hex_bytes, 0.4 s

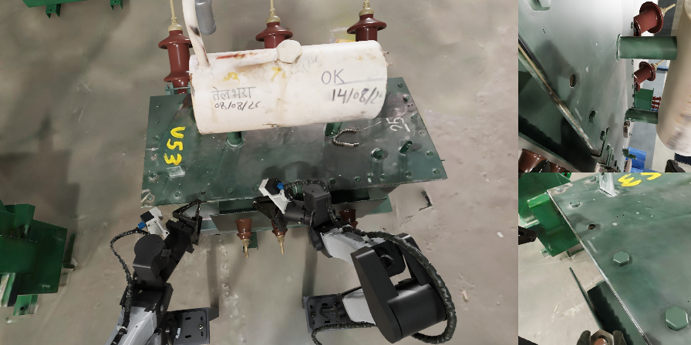R -15 771 227, -89 36 29, 38 21 90, 15. L -171 744 199, 36 35 86, 13 -94 33, 71. Camera 803, -1 92 38, 100 1 0

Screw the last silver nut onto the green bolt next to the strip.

6658957FF97F81E7ACE445F37B792A7F574881F3AE
